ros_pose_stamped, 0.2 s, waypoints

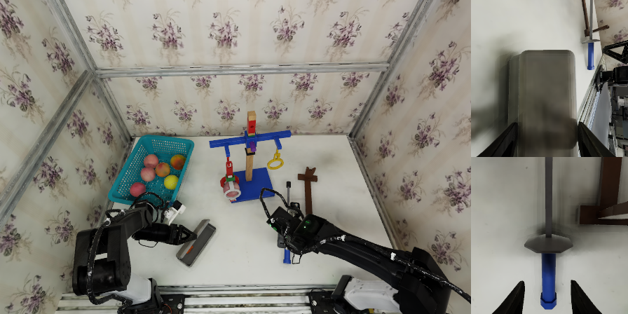R 187 -157 79, 31 -4 -95, -14 -99 0, 45. L 212 198 63, 6 -84 -54, -34 -52 78, 61. Camera -113 27 923, 63 0 -78, -2 -100 -1
right_pose: {position: {x: 0.1867, y: -0.1569, z: 0.0795}, orientation: {x: 0.985, y: -0.072, z: 0.159, w: 0.010}}
right_gripper: {position: 0.0454}
left_pose: {position: {x: 0.2118, y: 0.1983, z: 0.0630}, orientation: {x: 0.866, y: -0.135, z: 0.110, w: 0.469}}
left_gripper: {position: 0.0607}

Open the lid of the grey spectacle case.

right_pose: {position: {x: 0.1866, y: -0.1568, z: 0.0795}, orientation: {x: 0.985, y: -0.071, z: 0.158, w: 0.009}}
right_gripper: {position: 0.0461}
left_pose: {position: {x: 0.2116, y: 0.1982, z: 0.0631}, orientation: {x: 0.866, y: -0.135, z: 0.109, w: 0.470}}
left_gripper: {position: 0.0597}
